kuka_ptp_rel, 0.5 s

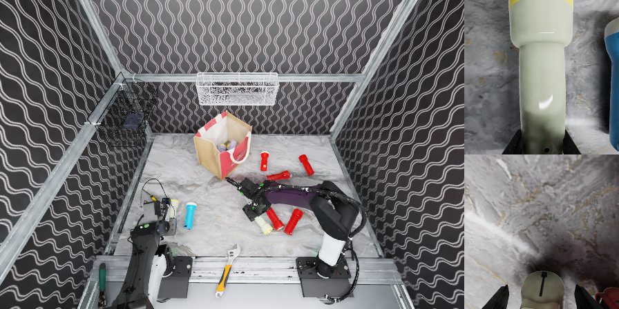R joints 50 105 63 -42 2 16, 220 -52 25, 8 6 -99, 56 -83 -1, 61. L joints 13 38 15 -42 6 11, 161 326 36, 42 0 -91, 0 -100 0, 34. Camera -130 48 891, 63 0 -78, 1 -100 0

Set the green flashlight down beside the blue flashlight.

R: PTP_REL {A1 0.03, A2 -0.07, A3 0.26, A4 -0.48, A5 -0.01, A6 0.00}
R: GRIP(61.2)
L: PTP_REL {A1 0.61, A2 -0.26, A3 -0.06, A4 -0.12, A5 0.62, A6 0.59}
L: GRIP(0.0)
